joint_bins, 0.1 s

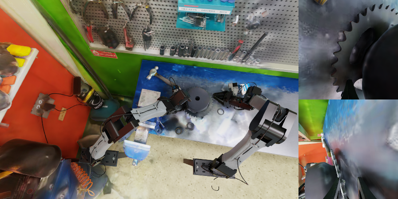R joints -26 127 72 -32 -63 0, 405 -337 22, 40 80 -45, -16 -42 -89, 30. L joints -53 133 94 -16 4 -66, 333 -149 20, 29 -50 -81, 11 -83 55, 0. Camera 48 -1 890, 33 7 -94, 9 -100 -4

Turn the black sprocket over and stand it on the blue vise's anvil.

131 125 120 139 127 135 79 128 128 129 127 128 128 0
